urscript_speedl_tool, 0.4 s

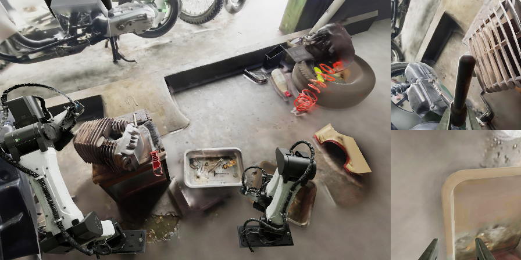R 327 1106 329, 12 97 23, 44 -26 86, 37. L -436 605 411, -26 74 62, 72 58 -39, 15. Camera 865, 0 83 56, 100 0 0

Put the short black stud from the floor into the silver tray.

speedl(in_tool([0.000, 0.000, 0.000, 0.00, 0.00, 0.00]), a=5) # right
rq_move(152) # right
speedl(in_tool([0.019, 0.016, 0.004, -0.04, 0.04, 0.04]), a=5) # left
rq_move(255) # left
